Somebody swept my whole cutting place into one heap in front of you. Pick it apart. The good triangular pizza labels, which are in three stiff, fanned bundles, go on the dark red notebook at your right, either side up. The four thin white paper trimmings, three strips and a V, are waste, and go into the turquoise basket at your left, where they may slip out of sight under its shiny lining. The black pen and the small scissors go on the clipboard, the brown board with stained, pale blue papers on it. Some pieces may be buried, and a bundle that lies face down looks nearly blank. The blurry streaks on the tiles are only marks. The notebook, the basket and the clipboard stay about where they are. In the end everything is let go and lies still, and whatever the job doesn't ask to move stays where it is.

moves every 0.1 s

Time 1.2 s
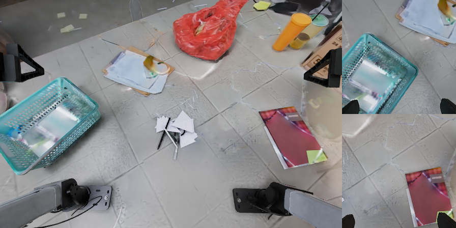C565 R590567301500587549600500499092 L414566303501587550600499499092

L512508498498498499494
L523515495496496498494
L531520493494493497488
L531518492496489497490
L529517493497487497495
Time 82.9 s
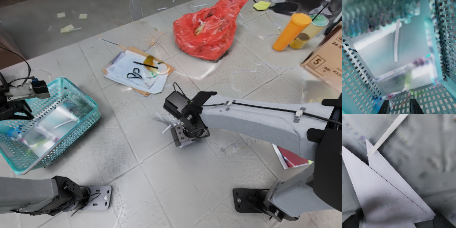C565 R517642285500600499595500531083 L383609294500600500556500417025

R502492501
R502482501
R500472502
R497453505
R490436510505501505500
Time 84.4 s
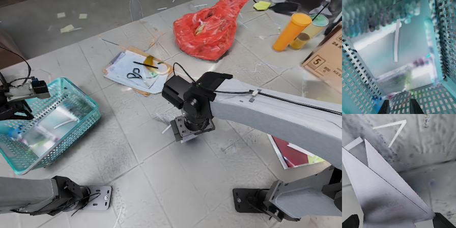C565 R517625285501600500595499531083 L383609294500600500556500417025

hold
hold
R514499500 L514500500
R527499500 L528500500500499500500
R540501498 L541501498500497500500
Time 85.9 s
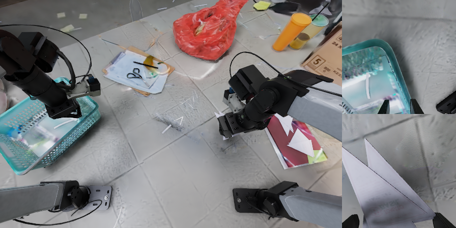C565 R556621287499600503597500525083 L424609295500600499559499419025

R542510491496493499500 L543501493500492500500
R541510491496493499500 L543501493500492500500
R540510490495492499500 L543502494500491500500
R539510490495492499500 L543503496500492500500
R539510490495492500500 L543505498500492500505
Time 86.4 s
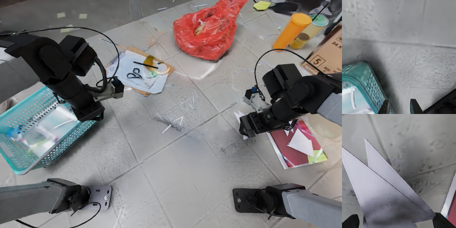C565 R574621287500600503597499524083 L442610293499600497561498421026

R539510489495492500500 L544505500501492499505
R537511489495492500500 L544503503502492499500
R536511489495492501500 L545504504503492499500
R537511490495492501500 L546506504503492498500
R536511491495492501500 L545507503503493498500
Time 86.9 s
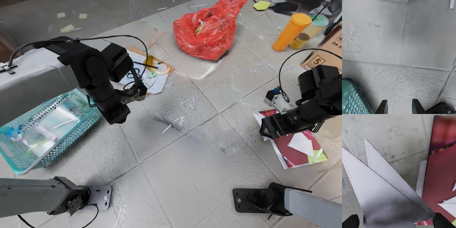C565 R591621285501600502597498524083 L459613293498600497565499424029

R535512493495492502500 L545508503502493498500
R536512496496492502500 L546508502502493498500
R536511500497492502500 L546508502502493498500
R535516503499492502500 L547508501502494498500
R533523503499492502500 L547509502502494498500
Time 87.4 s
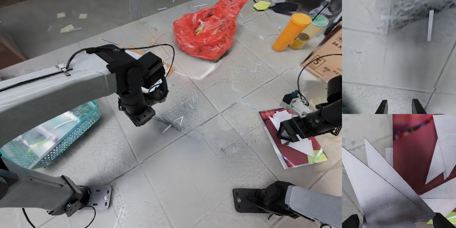C565 R607624284501600500597499525083 L475618293497600497568500427029

R530527501498493502500 L546510501502494498500
R519528500498493502500 L544514501501494498500
R510528499498494503500 L543518501501495498500
R503528496497495503500 L541520500501495498500
R498530492495496505500 L531523499501496498500
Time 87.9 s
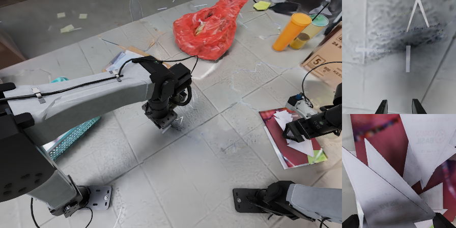C565 R616630286504600503596496528083 L491626294497600497571500429029

R495530491495497505500 L523524499502497498500
R494526491495497505500 L513516499
R493522491495498505500 L506510495
R493519491496498504514 L502507494
R494518492496498504510 L502506494
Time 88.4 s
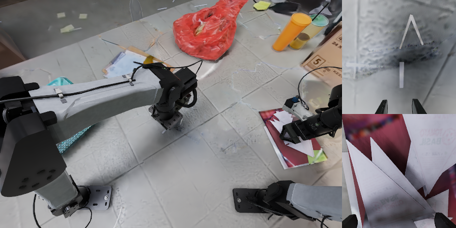C565 R617634286503600502596496529089 L495630295500600499572500431029

R493516491496498504506 L502506494
R494514492496498504500 L502506494
R494502492496498504500 L500506494
R494490492496498504500 L499504497
R496475495497498503500 L499502499
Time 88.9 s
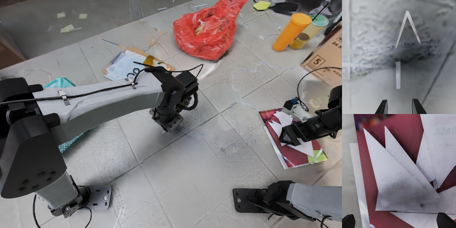C565 R615632283500600497596501529092 L495631294499600499572500431029

R501466503
R502467505503498500500
R501481503
R500486502
R499488501
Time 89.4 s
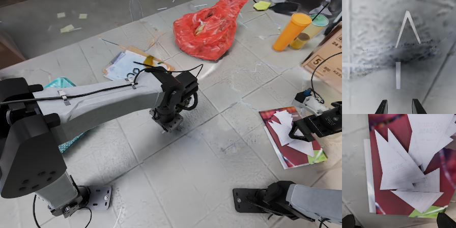C565 R615620284501600498596499529092 L495631294499600499572500431029

R500486502
R500488502
R500490502
R499492502
R499493501
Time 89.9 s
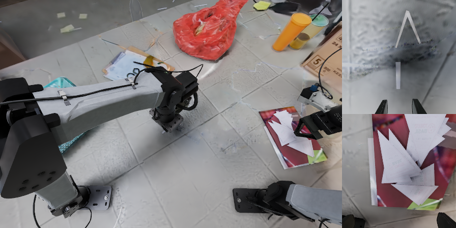C565 R615615284501600499596499529092 L495631294499600499572500431029

R499493501
R500493502
R500496502
R499499502
hold
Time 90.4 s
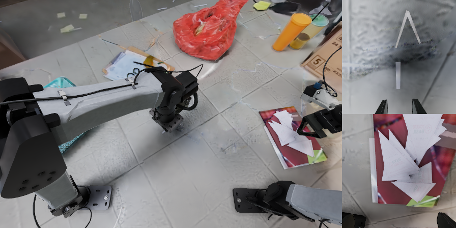C565 R616612284501600499596499529092 L495631294499600499572500431029

hold
hold
hold
hold
hold
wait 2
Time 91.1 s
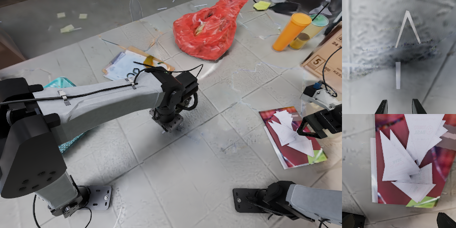C565 R615612284501600499595499531092 L495631294499600499572500431029

hold
hold
hold
hold
L500509500
L500518501
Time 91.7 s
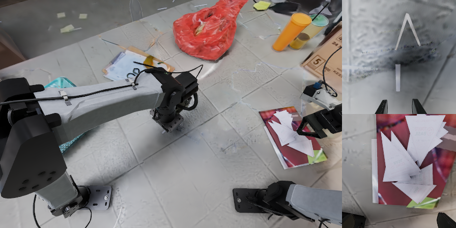C565 R615612285500600500595500531092 L496633294500600500572500431029

L498525500
L497526499
L498519499
L498513499
L499507500
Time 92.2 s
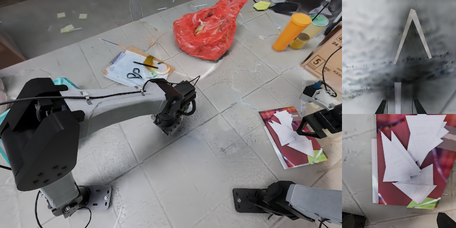C565 R615613285500600499595500531092 L496642294499600499572500431029

L499505500
L499504500
L499503500
L499502500499500500495
L499502500499500500495
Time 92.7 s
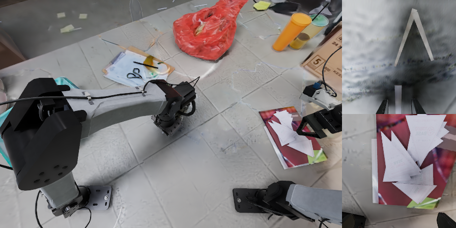C565 R615613285500600499595500531092 L496642294499600499572500431026

L499502500499500500494
L499502500499500500494
L499502500499500500494
L499502499499500500494
L499502499499500500494
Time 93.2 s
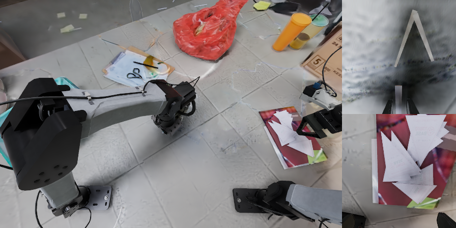C565 R615613285500600499595500531092 L496642294499600499572500431016

L499502499499500500494
L499502499499500500495
L499502499499500500495
L499502498499500500495
L499502498499501501495
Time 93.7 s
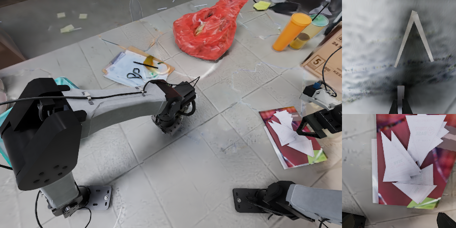C565 R615613285500600499595500531092 L496642294499600500572500431006

L499502498499501501495
L499502499499500500495
L499502499499500500495
L499502498499500500507
L499497498
L499492498
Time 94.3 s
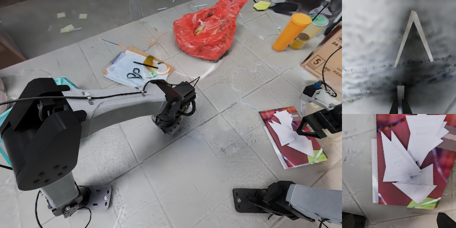C565 R615613285500600499595500531092 L496642294499600500572500431006

L500482498
L501472499
L504453503
L510435510504500495500
L513443512506500493500
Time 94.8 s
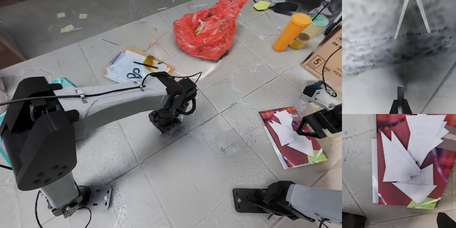C565 R615613285500600499595500531092 L493635291493599493572500431006

L514457512508500492500
L510470509507500493500
L507475507505500495500
L506475507505500495500
L507475507506500495500
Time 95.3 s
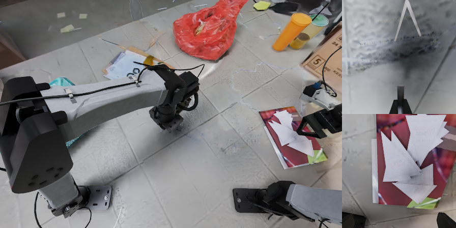C565 R615613285500600499595500531092 L495630292496600495572500430006

L506479507505500495500
L503485505504500497500
L501494502
hold
hold
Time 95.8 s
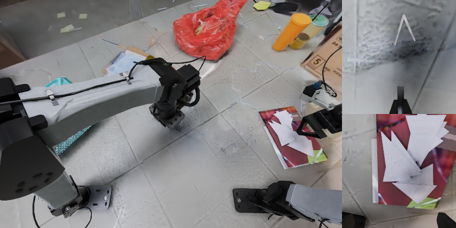C565 R615613285500600499595500531092 L496625294500600499572499430006

hold
L487495500
L474489501
L463484500
L455484500
L456489499
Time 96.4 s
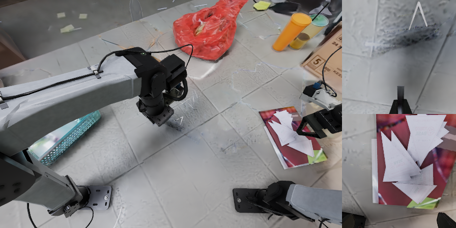C565 R615613285500600499595500531092 L486618294502600500572499431006

L457492498498501502500
L456492497498501502500
L457493497498501502500
L456494497498502502500
L455496496498502502500
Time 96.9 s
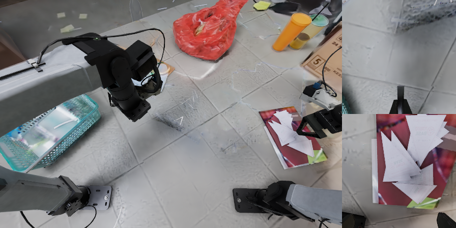C565 R615613285500600499595500531092 L470611295502600501573499432006

L456498496497502502500
L456500496497503502500
L455503496497503502500
L456504495497503502500
L456506495497503502500
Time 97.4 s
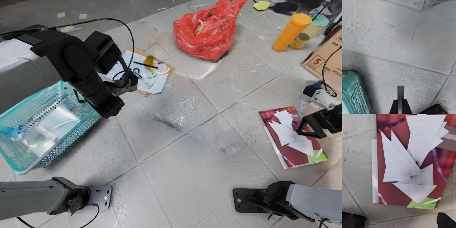C565 R615613285500600499595500531092 L452607296502600502574500433006

L455507495497504502500
L457509494497504502500
L457509494497504502500
L456509494496504501500
L457509494496504501500
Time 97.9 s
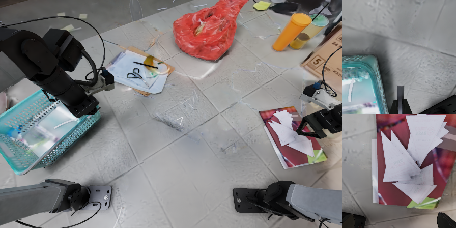C565 R615613285500600499595500531092 L434607296501600502575501433006

L457509493496505501500
L457509493496505501500
L458509493496505501500
L459509493496505501500
L458509493496505500500
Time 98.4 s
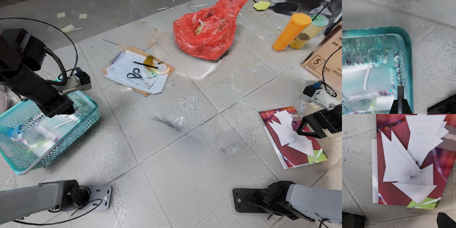C565 R615613285500600499595500531092 L416607296500600502574502433006

L460509494496504500500
L459510496496504500500
L459511498496505499500
L459510500497504499500
L461517501498505499500
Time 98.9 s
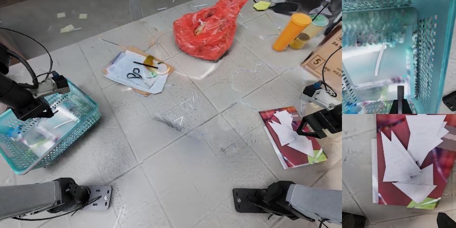C565 R615613285500600499595500531092 L399608294500600500574500433006

L463525502498504499500
L466529502498504499500
L477539499497504499500
L485547497496503498500
L493552492494502497500
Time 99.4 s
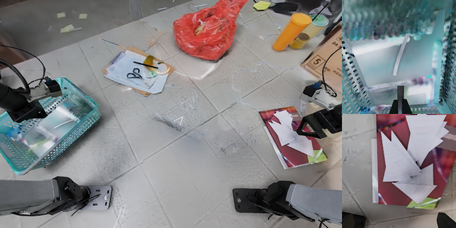C565 R615613285500600499595500531092 L387618297497600504572505431006

L497553490493501496500
L500552490494501496500
L502544490495500497500
L503536489495500496500
L503525490495500497520
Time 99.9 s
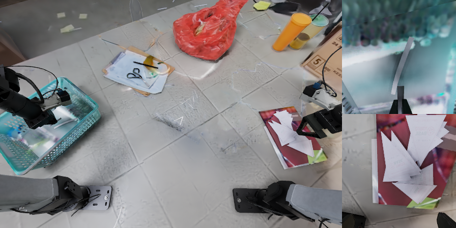C565 R615613285500600499595500531092 L386631296498600503571504430010

L503520491495500497520
L503516491495499497511
L503515491496499497500
L503502491496499497500
L503489491496499497500
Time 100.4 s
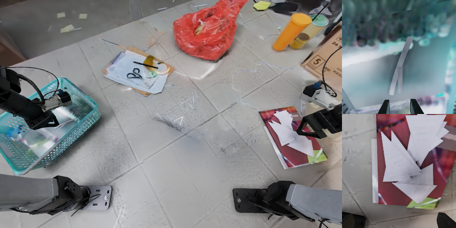C565 R615613285500600499595500531092 L387631295499600500571500430025

L501470494497499498500
L496453503
L495445505503499501500
L495445505503499501500
L496466504
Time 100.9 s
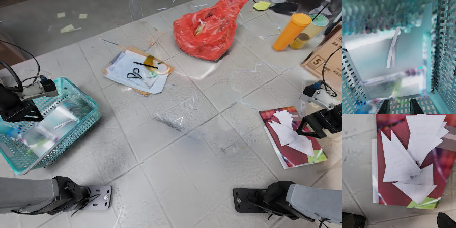C565 R615613285500600499595500531092 L387611294500600498571498430025

L496486504
L498500500
L498503499
L498503499
L499503499
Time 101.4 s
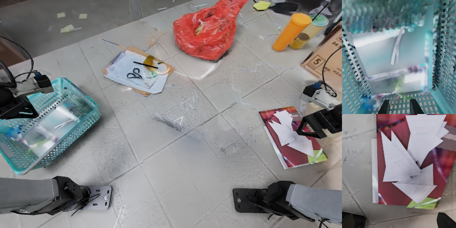C565 R615613285500600499595500531092 L387608295499600499572500430025

L500503500
L500503500
L500503500
L500503500
L501503501
L501502501
L501502501
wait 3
L514500501500501500500
L528500502500502500500
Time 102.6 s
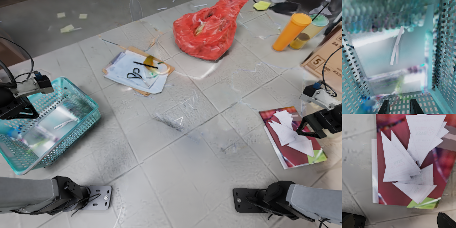C565 R615613285500600499595500531092 L388609295500600499571499430025

L540500502500503500500
L547499500
L543498499501500501500
L543498499501499501500
L544499498500499500500
